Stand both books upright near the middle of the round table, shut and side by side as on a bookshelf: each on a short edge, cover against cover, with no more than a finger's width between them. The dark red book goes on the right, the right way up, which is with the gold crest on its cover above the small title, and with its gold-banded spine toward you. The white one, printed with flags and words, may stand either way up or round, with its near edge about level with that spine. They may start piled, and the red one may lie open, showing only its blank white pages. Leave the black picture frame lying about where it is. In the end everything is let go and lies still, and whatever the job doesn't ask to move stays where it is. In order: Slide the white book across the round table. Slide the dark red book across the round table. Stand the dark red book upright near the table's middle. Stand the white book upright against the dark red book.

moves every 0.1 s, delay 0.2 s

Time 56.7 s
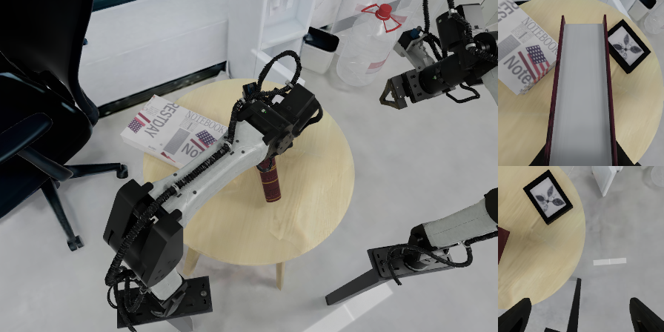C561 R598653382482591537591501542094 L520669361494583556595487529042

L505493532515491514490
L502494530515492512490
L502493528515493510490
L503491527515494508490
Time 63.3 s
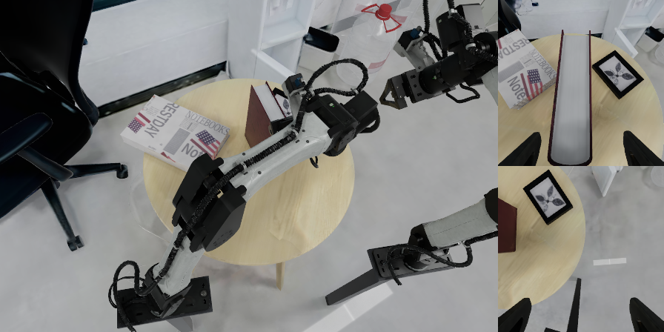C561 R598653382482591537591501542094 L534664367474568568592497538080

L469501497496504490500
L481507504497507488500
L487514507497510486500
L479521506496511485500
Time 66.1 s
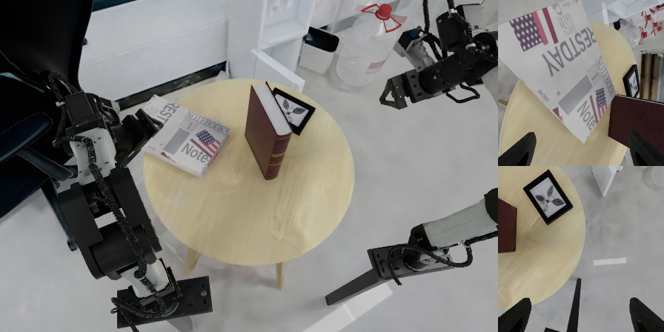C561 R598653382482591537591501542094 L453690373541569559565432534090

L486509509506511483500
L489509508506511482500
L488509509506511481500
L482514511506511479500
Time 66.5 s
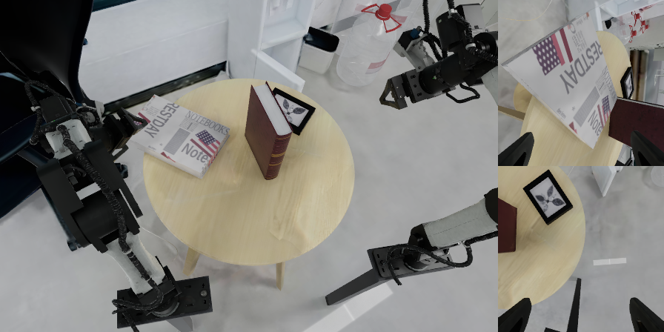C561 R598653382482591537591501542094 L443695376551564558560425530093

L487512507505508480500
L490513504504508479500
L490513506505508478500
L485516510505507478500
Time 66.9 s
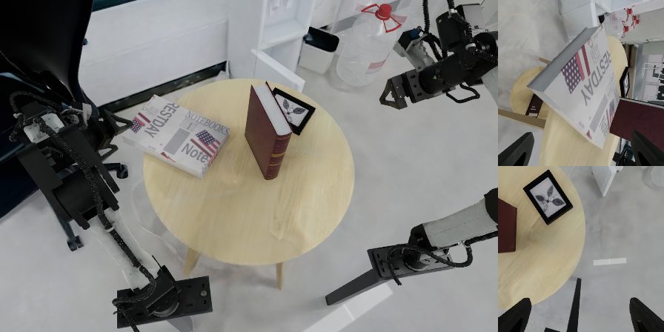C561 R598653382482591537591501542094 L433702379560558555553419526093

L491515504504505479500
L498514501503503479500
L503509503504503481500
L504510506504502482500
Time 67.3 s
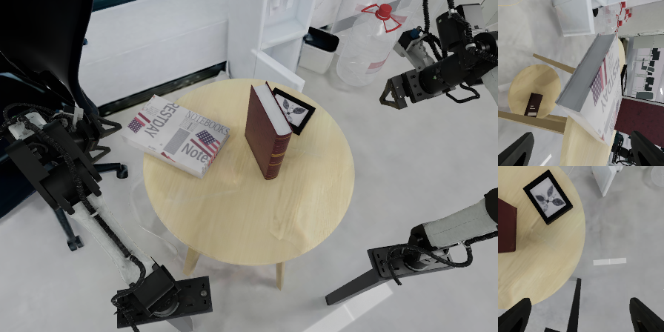C561 R598653382482591537591501542094 L425710382568551552547415523093

L504510505503501483500
L505508504502500483500
L504505504502499484500
L505504503503498485500
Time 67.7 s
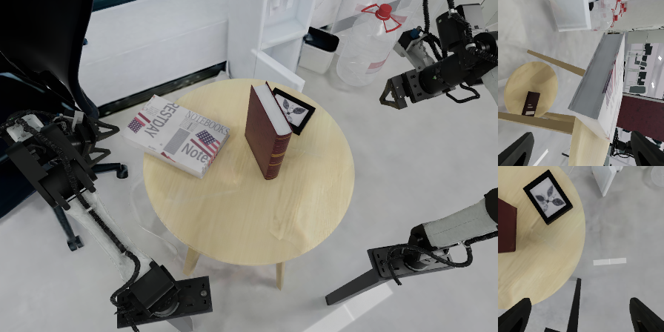C561 R598653382482591537591501542094 L423714383573547549543412521093

L505505503502498485500
L504505504502498485500
L503506505502498485500
L505504503502497486500
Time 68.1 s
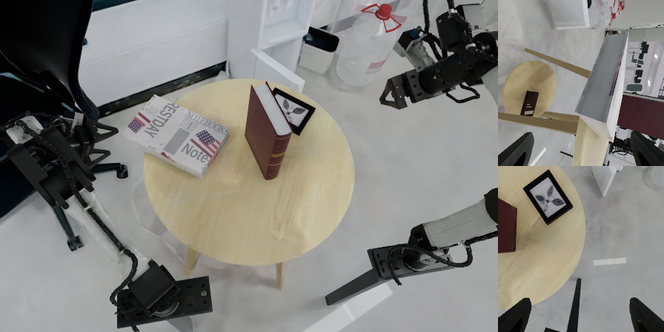C561 R598653382482591537591501542094 L422716384575545548541411520093

L507501501502497486500
L508499501502497487500
L508499501501497487500
L508499502501497487500
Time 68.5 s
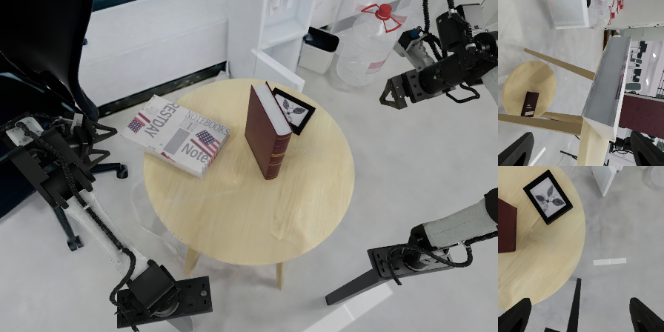C561 R598653382482591537591501542094 L421718385576544548540410519093

L507500502501497487500
L506499502501497488500
L505497502502497491500
L502493503502497494500
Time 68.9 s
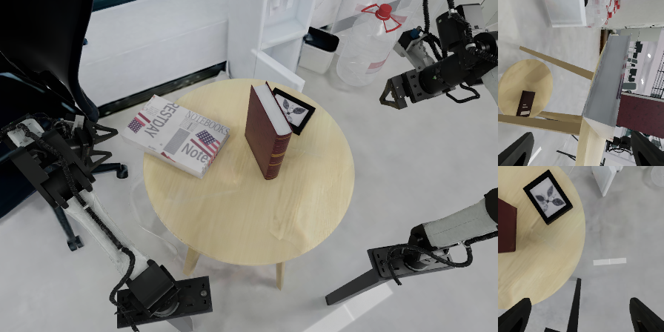C561 R598653382482591537591501542094 L423719384578540548535409520093

L500492503502498497500
L500496502
L500498501
hold
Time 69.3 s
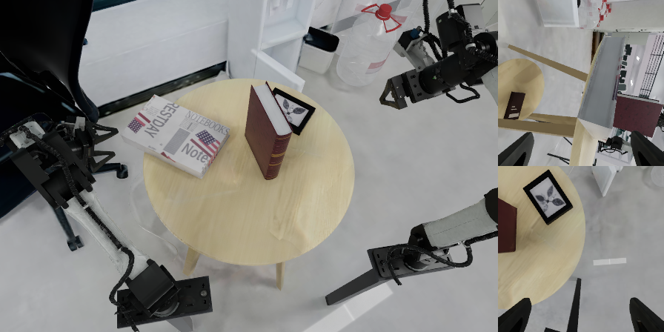C561 R598653382482591537591501542094 L424718385579534550528406520093

hold
hold
L510500506
L521500513
L529500518
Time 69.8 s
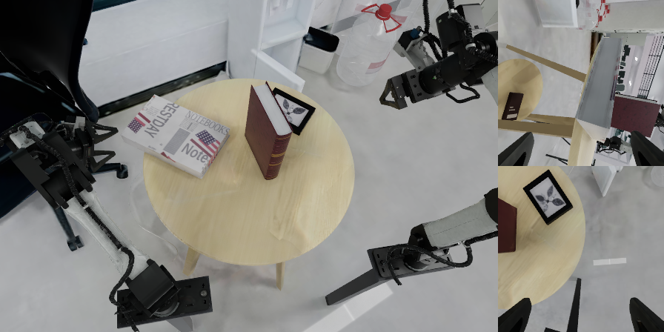C561 R598653382482591537591501542094 L424718385579534551527406520093

L534492526503500504500
L531487532506499506500
L527486534507498506500
L513488528507498505460
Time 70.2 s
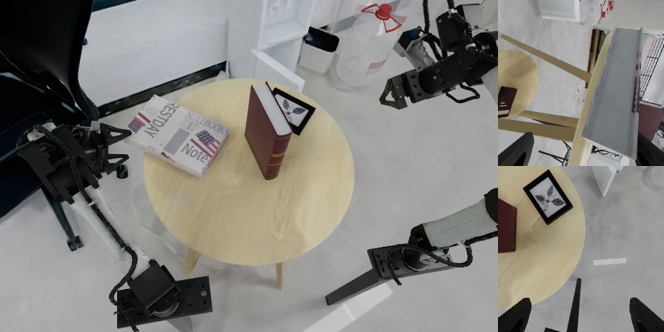C561 R598653382482591537591501542094 L434722386581534548524406525093

L503491520506498504460
L497492513505498504460
L496501508502499507460
L497504505501500508460
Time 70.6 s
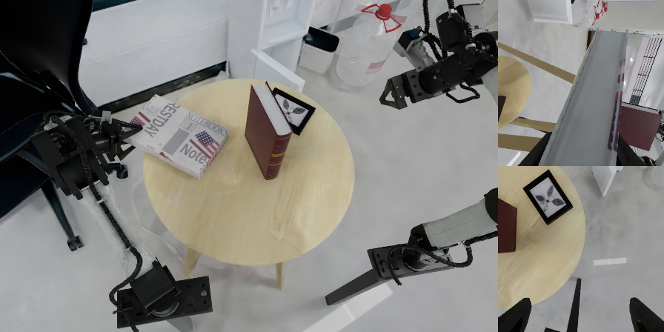C561 R598653382482591537591501542094 L440718393581530551522405521053

L497509502499501511460
L497510501499501511460
L497511501499502511460
L497511501499502511490
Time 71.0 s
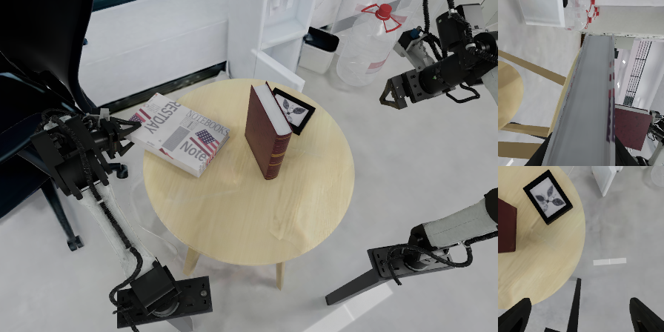C561 R598653382482591537591501542094 L440715394580526554518404520047

L498500501499502510490
L499489501499502510490
L500478502499502509490
L501471502500502508490
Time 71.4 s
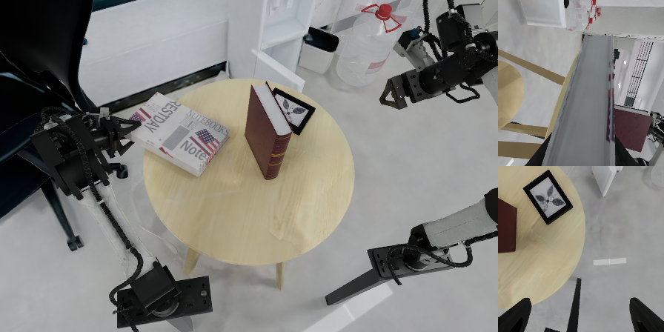C561 R598653382482591537591501542094 L440714394580528553519404521046

L501466501500501505490
L501462500500501503490
L502459500499501501460
L503457501499501501460
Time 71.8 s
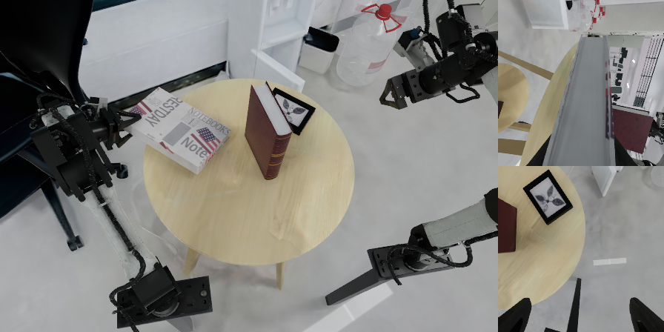C561 R598653382482591537591501542094 L440707395578533553526406519044

L503467500499501500460
L503475499500500497460
L502480498501500495460
L502482498501500494490
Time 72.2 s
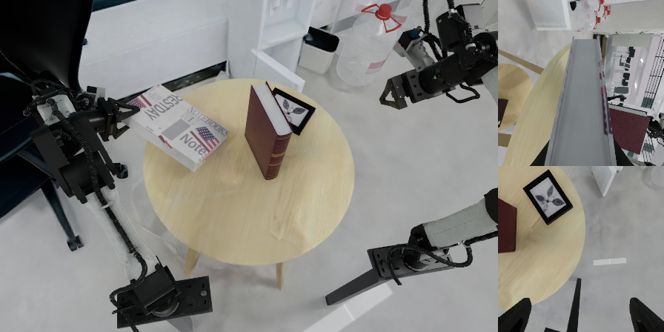C561 R598653382482591537591501542094 L440700396577538551532408521040

L502482498501500494490
L502482498501500494490
L502483498502500494490
L502484498502499494490
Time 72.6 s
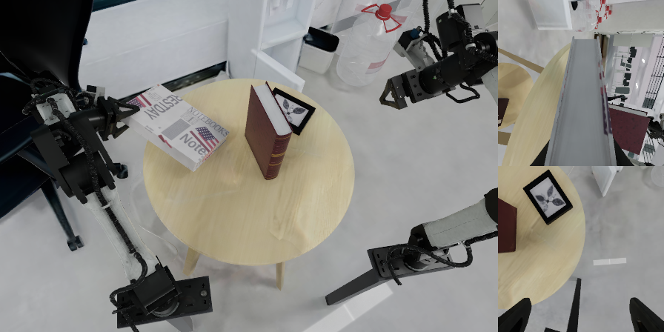C561 R598653382482591537591501542094 L440700396577539551533408521040

L503486499502499494490
L503486500502499494490
L504487500502499494490
L503489500501499494490
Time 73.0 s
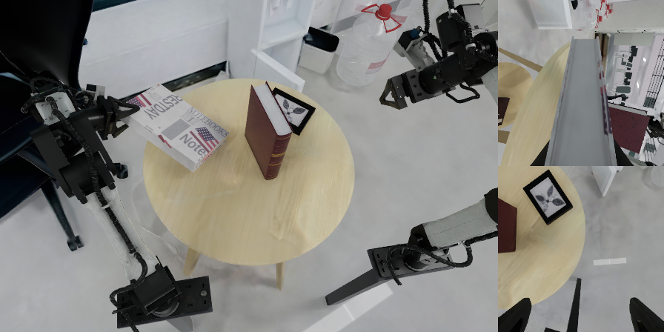C561 R598653382482591537591501542094 L440699396577540550534408521040

L503491501501499495490
L502495500500499495490
L501498500500500497490
hold
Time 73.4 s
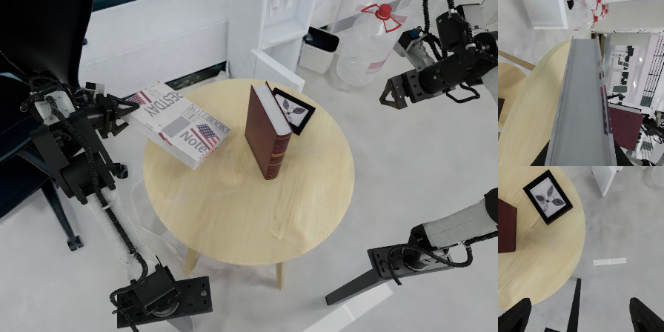C561 R598653382482591537591501542094 L441696396578537551531407519040

hold
L499502501
L499502501
L498502501
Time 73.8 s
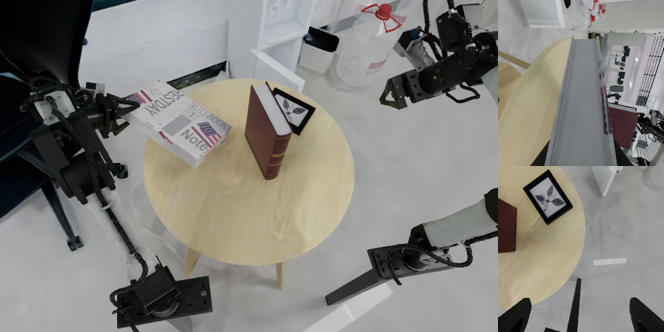C561 R598653382482591537591501542094 L442695396579535551528406520040

L499502501
L499503501
L499504500
L499504500
L495482493500498503490
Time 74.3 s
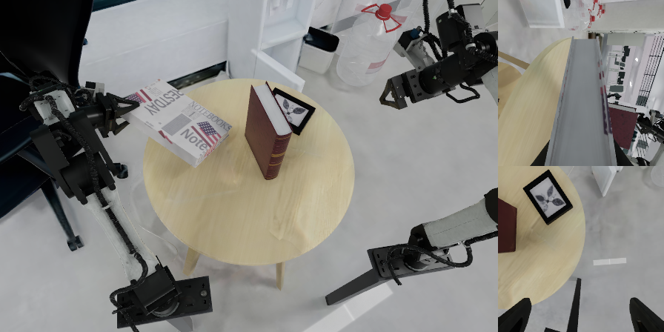C561 R598653382482591537591501542094 L441694396579535551529406520040

L490461486501497507490
L496443478503495514490
L505431473505493521490
L518437471506492525490
L523453475505491526490
L524472483504491527490
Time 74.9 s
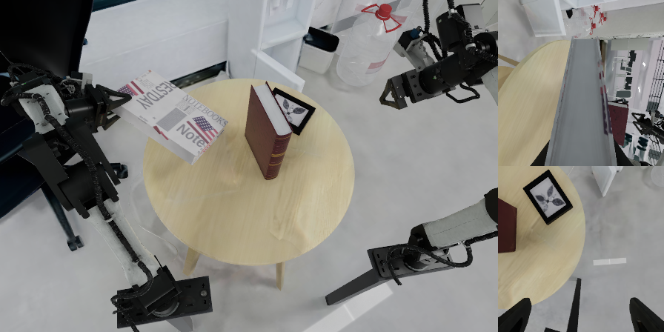C561 R598653382482591537591501542094 L440677389571541557538409518040

L524483488503490527490
L522486491505488529490
L521484491507487530490
L520482493509486531490
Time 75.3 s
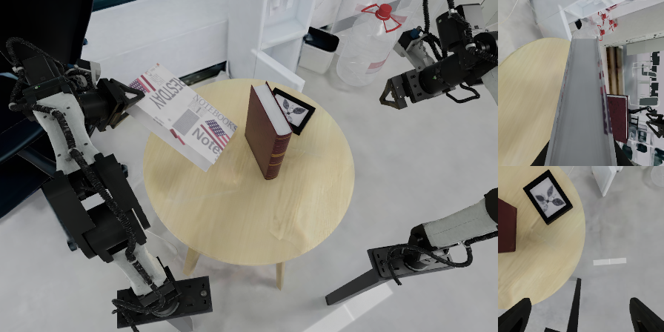C561 R598653382482591537591501542094 L452663378558552562556419516040

L517481496510485531490
L504488504509486524490
L502489506509484524490
L505489506510483526490
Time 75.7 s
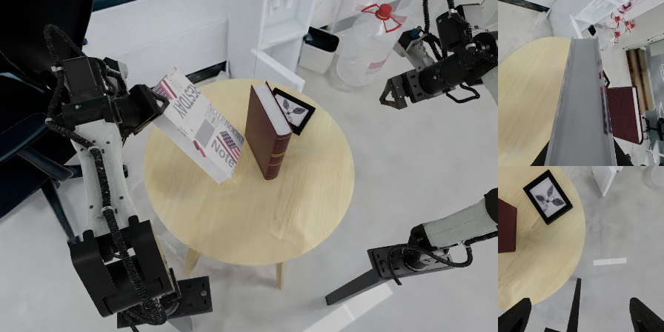C561 R598653382482591537591501542094 L466657370543561567573433515040

L503489507511485523490
L506482506514485524490
L505480508516482525490
L501482511515483523490
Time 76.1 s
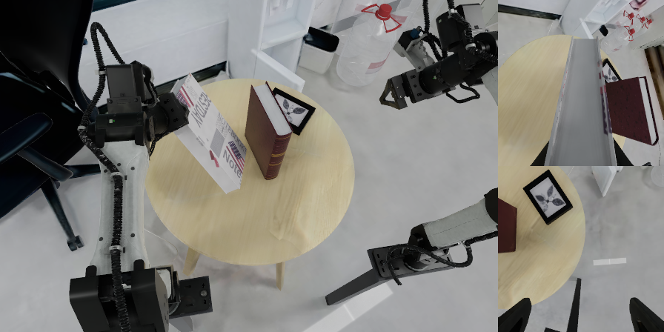C561 R598653382482591537591501542094 L475657366530567568583447517040

L506480510517482523490
L504479510519479524490
L502479511519480522490
L505478511520480520490
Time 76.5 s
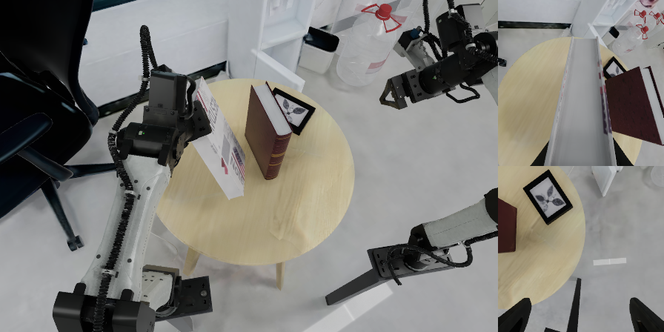C561 R598653382482591537591501542094 L484657362515569570591463516040

L505477512522477521490
L506479512521478519490
L511484513520479518490
L511486514521477518490
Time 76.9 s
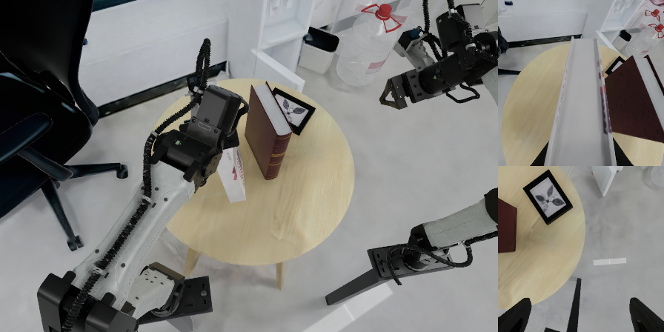C561 R598653382482591537591501542094 L495657359502566575597480516040

L514485512522478518490
L506481512521481514490
L499486513519482511490
L497489513517483509490
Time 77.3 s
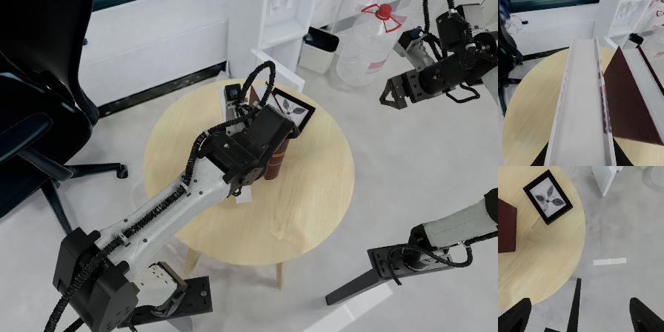C561 R598653382482591537591501542094 L505660358488561579598494520040

L499492513516485509490
L501493511515487509490
L499495510514488508490
L499495510513489507490
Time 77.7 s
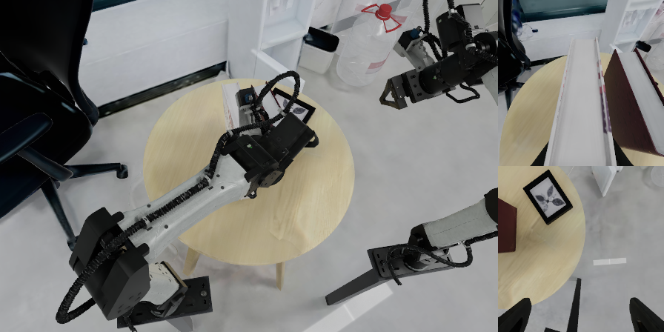C561 R598653382482591537591501542094 L509661359480556581597498525040

L498496509513490507490
L499498508512491507490
L500499508511491507490
L500500509511491507490
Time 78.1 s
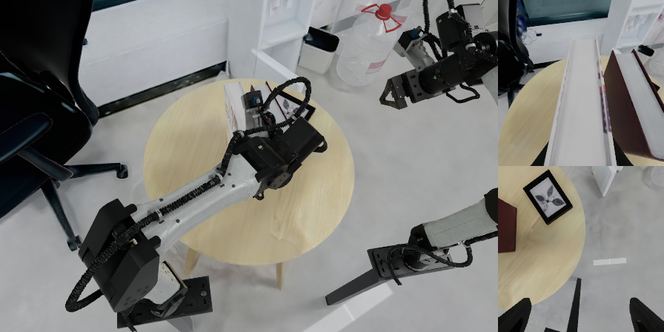C561 R598653382482591537591501542094 L511662360477553582596499528040

L499499509510492507490
L497499507510492506490
L495498507509493506490
L495498507509493506490
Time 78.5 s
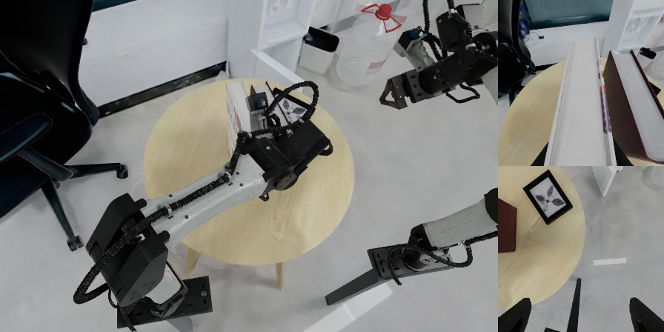C561 R598653382482591537591501542094 L512662360475551582596500530040

L495498507509493506490
L495498507509493506490
L494497506508494505490
L493496504507495505490
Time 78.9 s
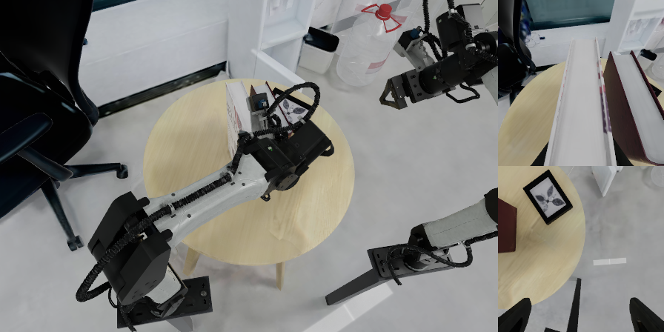C561 R598653382482591537591501542094 L513663361473550582595500531040

L492495502506496504490
L492494502505496504490
L493494501504497503490
L494493501504497503490
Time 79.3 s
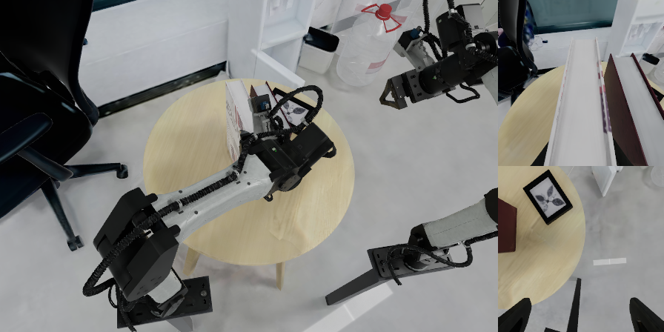C561 R598653382482591537591501542094 L513664362471547583594501533040

L494493500503498502490
L496492501503498501490
L497492500
L498493500
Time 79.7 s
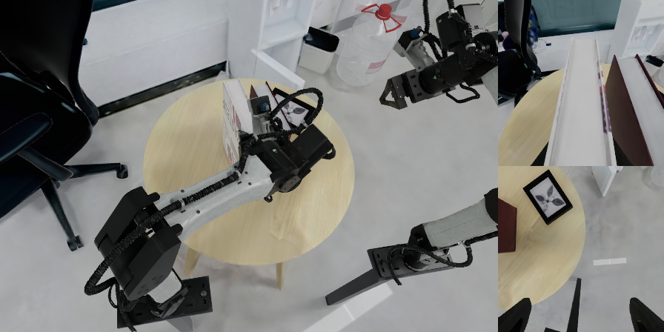C561 R598653382482591537591501542094 L512664362468545583594502534040

L499494500
L500495500
L500496500
L500496500
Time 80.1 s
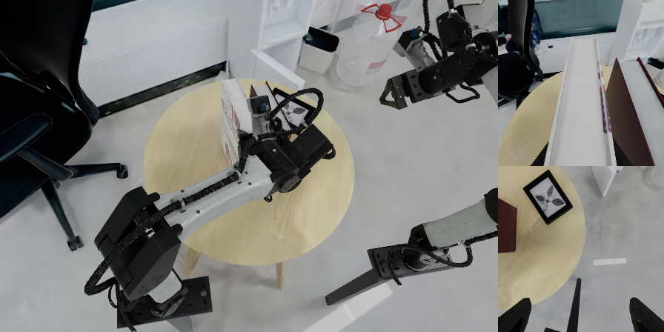C561 R598653382482591537591501542094 L511663362467543584593503535040

L500496500
L500496500
L500496500
L501496500
L501496500
L501496501
L500497500
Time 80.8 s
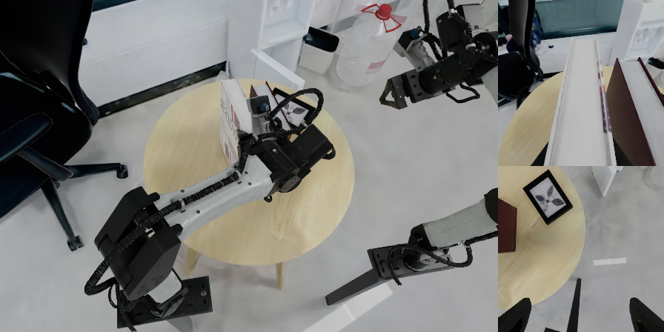C561 R598653382482591537591501542094 L511663362467543584593503536040

hold
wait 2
L504499502
L509500504
L513501507
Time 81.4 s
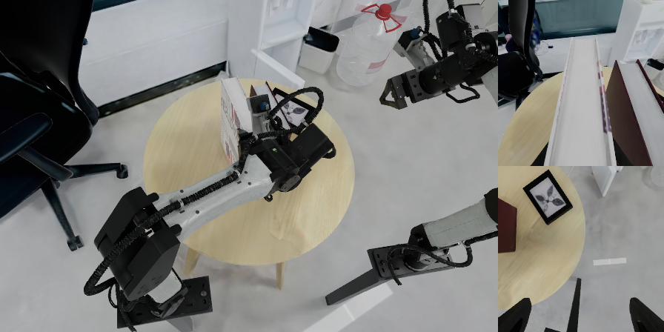C561 R598653382482591537591501542094 L511662362467543584593502536040

L516506508
L513512506498500503490
L513516505498500504490
L512514504499500504490
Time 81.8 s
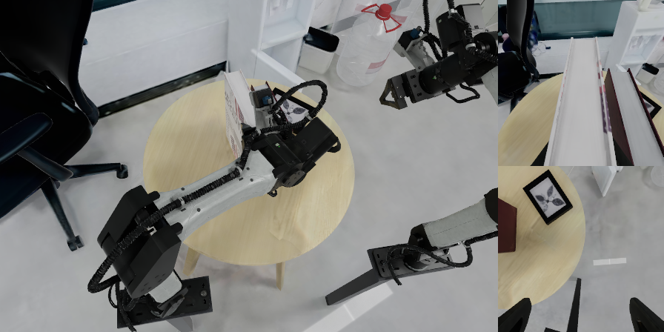C561 R598653382482591537591501542094 L514659364468542585593498536040

L513512504499499504490
L513512504500499503490
L512514504500499503490
L511516503499499504490
